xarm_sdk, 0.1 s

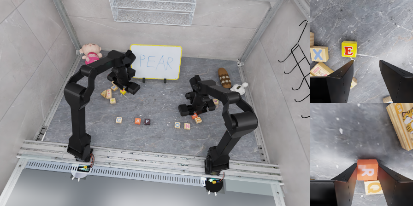R 271 -228 16, -2 -1 -100, 31 -95 0, 26. L 365 170 59, 1 0 -100, -48 -88 0, 39. Camera -184 -38 819, 53 3 -84, 9 -100 2
right.set_servo_cartesian([271.4, -228.1, 16.3, 179.8, 1.2, 17.8])
right.set_gripper_position(254)
left.set_servo_cartesian([365.2, 169.6, 59.4, -179.8, -0.3, -28.9])
left.set_gripper_position(390)

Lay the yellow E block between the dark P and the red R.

right.set_servo_cartesian([271.3, -228.1, 16.4, 179.8, 1.3, 17.8])
right.set_gripper_position(190)
left.set_servo_cartesian([391.2, 191.4, 60.9, -180.3, 2.5, -33.7])
left.set_gripper_position(387)
